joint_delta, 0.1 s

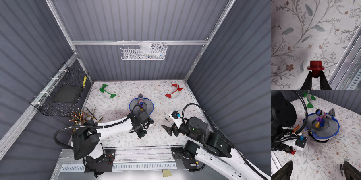R joints 45 26 36 -41 1 1, 157 -150 210, 63 61 -49, 69 -72 -1, 89. L joints -61 93 59 -43 14 -3, 123 2 54, -9 -31 -95, -85 -47 24, 12. Camera -59 56 792, 64 -1 -77, -2 -100 -1

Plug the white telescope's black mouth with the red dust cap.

R500500500500500500501 L535475598385509430488
